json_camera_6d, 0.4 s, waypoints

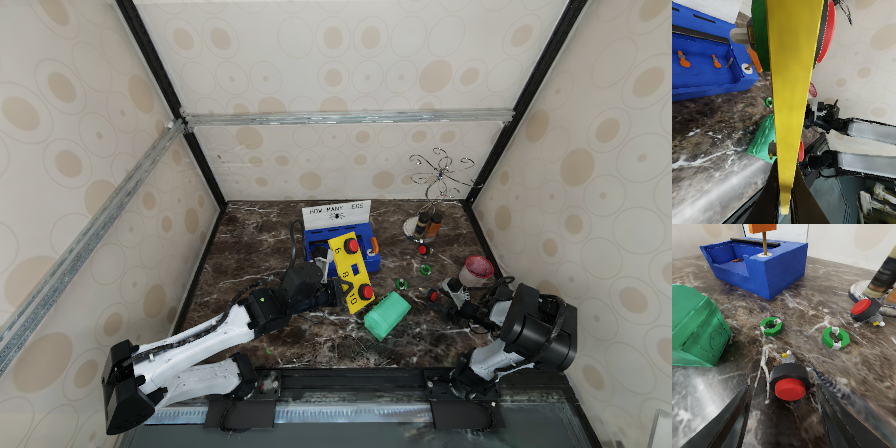R 342 251 890, -63 -16 76, 70 -53 47, 65. L 32 166 699, 73 -4 68, 66 -22 -72, 8. Camera 883, -1 -65 -76
{"right": {"position": [0.342, 0.251, 0.890], "rotation": [-0.329, -0.834, -0.443, 0.704, -0.529, 0.474], "gripper": 0.065}, "left": {"position": [0.032, 0.166, 0.699], "rotation": [-0.175, -0.976, 0.133, 0.658, -0.216, -0.721], "gripper": 0.008}}

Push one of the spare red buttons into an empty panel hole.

{"right": {"position": [0.338, 0.250, 0.904], "rotation": [-0.339, -0.836, -0.432, 0.715, -0.527, 0.458], "gripper": 0.066}, "left": {"position": [0.031, 0.166, 0.699], "rotation": [-0.171, -0.977, 0.127, 0.657, -0.209, -0.724], "gripper": 0.000}}
